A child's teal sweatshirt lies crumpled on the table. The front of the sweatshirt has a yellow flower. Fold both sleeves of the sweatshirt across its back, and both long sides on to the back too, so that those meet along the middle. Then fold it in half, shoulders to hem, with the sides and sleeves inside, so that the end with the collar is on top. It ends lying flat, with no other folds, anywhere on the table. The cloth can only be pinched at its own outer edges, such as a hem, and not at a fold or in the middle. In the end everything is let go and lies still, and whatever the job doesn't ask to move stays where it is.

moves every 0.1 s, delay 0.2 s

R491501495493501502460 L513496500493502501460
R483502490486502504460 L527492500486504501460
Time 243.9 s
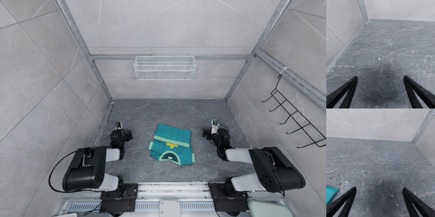C550 R589681356502543590600495501094 L427689350475552582596504526095

R476500488481504506460 L537486501481505502460
R476496488479506507478 L537484500479504503478
R479503483475508506488 L533496492475503503489
R481510477472509505500 L531506485471502504500
R481511475471510504500 L530509483470503504500
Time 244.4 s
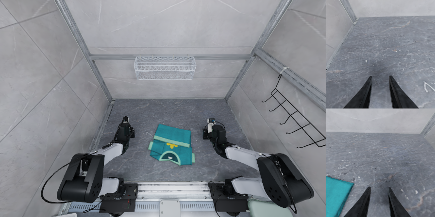C550 R580680354497557582600500503034 L441683353483563576599508515035

R482509474472510503500 L531510485471503504500
R482509474472510502500 L531511484471504503500
R483511473471510501500 L532510483472504503500
R482510472471510501500 L533508484472505502500
R481508472471510501500 L535507484473506501500
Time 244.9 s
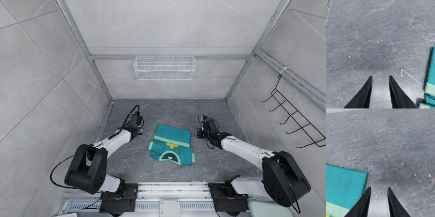C550 R569681348497580561600507496034 L457683352488583555599513502034

R480507471471509501500 L536507484472507500500
R479507470470509501500 L536507482472507500500
R480507469472508501500 L534507481473507499500
R483506470474507500500 L529506480475506499500
R487505471477506499500 L523506480478505499500
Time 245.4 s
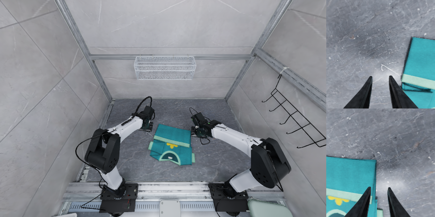C550 R559682343499594533599507485034 L473683353493595531599511488034

R493503477483505499500 L513504481483503500500
R495502480486504499500 L510504482486502500500
R495501482487503498500 L509503484487502500500
R493501485488503498500 L511502488488502500500
R493501486489502498500 L511502490489502500500
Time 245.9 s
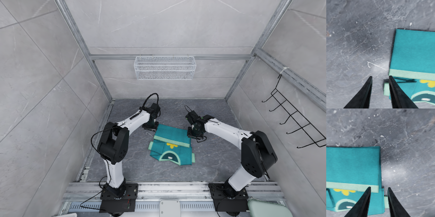C550 R554684338499599514598504479034 L482684350497599513598506480034

R495501485489502498500 L509502489489502501500
R496501486490502498500 L507502488490502501500
R496500486490502498500 L507503488490502501500
R496500486491502498500 L506502488490502501500
R498500488492501498500 L504502489492502501500
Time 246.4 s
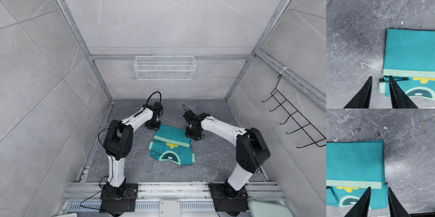C550 R551684336498600505597503476034 L486685350499600505597502478034

R500500489494501498500 L501501489493501502500
R501500491495501498500 L499501489494501502500
R502499491495501498500 L499501491495501502500
R502499491495501498500 L499501492495501502500
R502499491495500497500 L499501492495501502500
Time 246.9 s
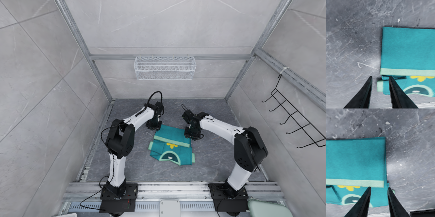C550 R549684335498600503597503475034 L488685350500600502597500477034

R502500493496500498500 L499501493496501502500
R501500495498500498500 L499501494497501501500
R501500497 L499500496
hold
hold
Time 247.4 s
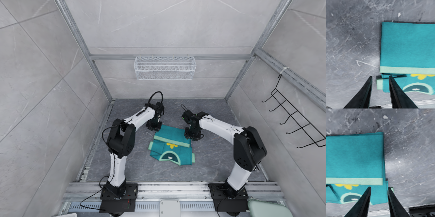C550 R550684333499600499597501475034 L488685348499600499597501476034

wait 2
R499503500 L501503501
R498505499 L502505501
R497508498 L502508501501501500500
R498511497 L502510500
R499513496 L502512499500502500500
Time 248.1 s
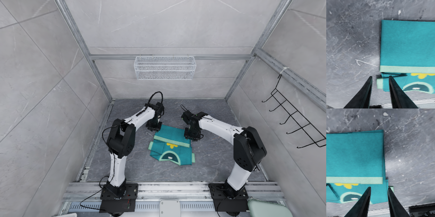C550 R549684333500600499597500475034 L488685348499600498597501476034

R499514495 L502514498500503501500
R499514495 L501515498
R500514496 L501515498
R502514497 L500515498
R502514498 L499515499
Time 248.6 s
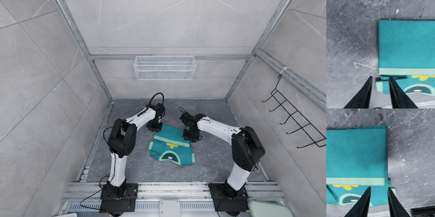C550 R548687332500600499597500475034 L489688348499600498596501473034

R502514498 L498516499
R503515498 L498516499
R503515498 L498516499
R503515498 L499516499
R503514498 L499515500
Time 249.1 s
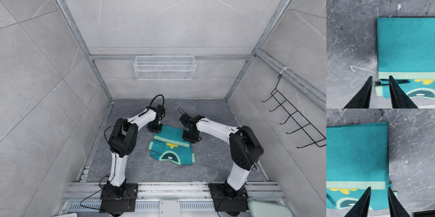C550 R548690332500600499597500475034 L489691347499600498596501473034

R503514498 L498515499
R503514498 L498515499
R503515498 L498516498
R503515498 L498516499
R503514498 L498515499
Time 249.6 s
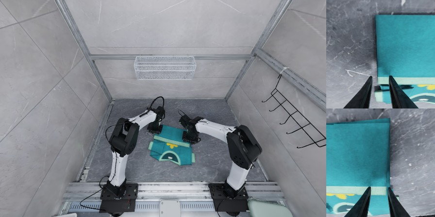C550 R547694332500600499597500475034 L489695348499600498596501473034

R503513498 L498515499
R503514497 L498517499
R500500500500500500500 L500500500500500500500
hold
hold
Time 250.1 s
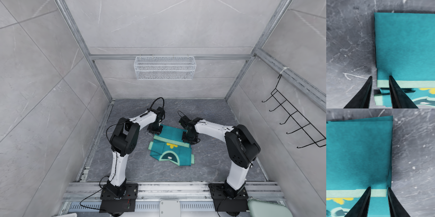C550 R547696332499600500597501475034 L489697348499600498596500472034

hold
R500504501
R500507501
R500510500
R501512499
R500500500 L500500500
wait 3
R499496501 L500494500
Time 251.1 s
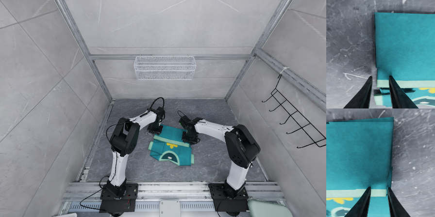C550 R547696332499600500597501475034 L489696348499600498596500472034

R499491501 L500488500
R500492501 L500489501
R501494499 L500491501
R501497498 L500494499
R501497498 L500494499
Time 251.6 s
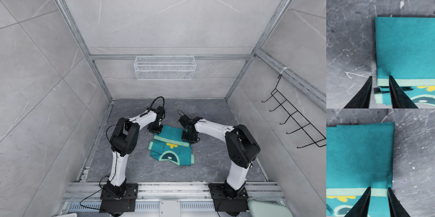C550 R547694333499600500597501475034 L489695348499600499596500472034

R501497499 L500494500
R501497499 L500494500
R501497499500500500466 L500495501501500499465
R500497499501500500466 L500495501501500499465
R499497501501500501486 L501495501501500499487
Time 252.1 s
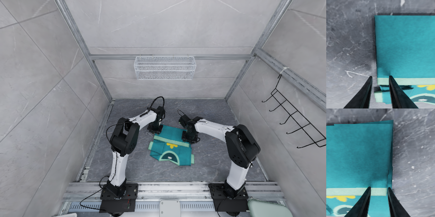C550 R547694332500600499597499475014 L489695348498600498596501472013

R497497502502500502489 L502495501501500499489
R498497502502500502489 L502496501501500499489
R498497502501500502489 L502496501501500499489
R498498501 L502497501
L501496501
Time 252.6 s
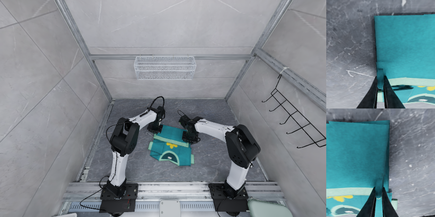C550 R548694332501600499597499475011 L489695348498600498596501472012

L501497501
L501497501
hold
hold
hold
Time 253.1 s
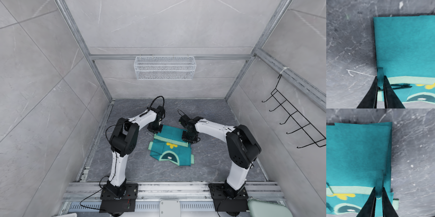C550 R547693332499600500597501475011 L489694348499600498596501472012

hold
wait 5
R509486507502497498490 L495486504502497499490
R517471514504495498490 L491472508505494499490
R523457521507492497490 L488459511507492499490
R527449527509491496490 L485453513508490499490
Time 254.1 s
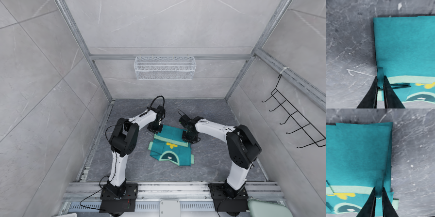C550 R547692332499600500597501476011 L489693348499600499596500473012

R521464519507492495490 L485469510505492500490
R514482509503494495490 L485488505501494502490
R509496501500496495490 L488503500498496503490
R507500501499497496490 L490507499498497503490
R504499503500498497490 L491507501499497503490
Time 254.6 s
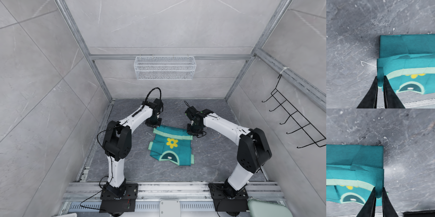C550 R553679339499600507598502483011 L488678351503600507598499479012

R503499503501498497490 L491507501499498503490
R502499504 L492507501499498503490
R502500503 L494506500
R501501503 L496506499
R500502501 L498506498
